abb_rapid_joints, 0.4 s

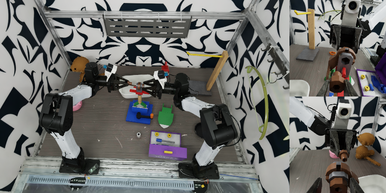R joints 19 97 54 44 -65 1, 346 -20 269, 11 99 0, 99 -11 -1, 38. L joints -8 104 65 25 84 9, 372 79 257, -5 -100 -2, -100 5 8, 22. Camera -169 -36 925, 56 2 -82, 4 -100 0
T_ROB_R: MoveAbsJ [19.5,97.1,54.3,43.7,-64.5,0.9], vmax, fine, tool0;
T_ROB_R: g_MoveTo 37.6;
T_ROB_L: MoveAbsJ [-8.3,104.5,65.2,25.1,84.1,8.7], vmax, fine, tool0;
T_ROB_L: g_MoveTo 21.9;

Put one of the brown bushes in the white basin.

T_ROB_R: MoveAbsJ [19.8,98.2,54.2,44.0,-63.7,1.1], vmax, fine, tool0;
T_ROB_L: MoveAbsJ [-9.2,104.8,78.5,-19.0,73.6,28.5], vmax, fine, tool0;
T_ROB_L: g_MoveTo 0.0;
